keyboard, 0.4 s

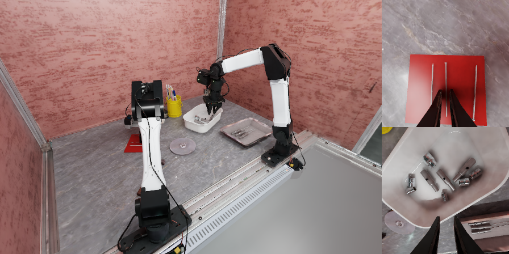R 112 459 845, -7 99 10, 96 3 29, 28. L -245 542 705, -50 87 -4, -6 1 100, 17. Camera 561, 0 55 84, 100 0 0

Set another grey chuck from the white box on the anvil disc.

R> a34 f13 w23 i3 q22
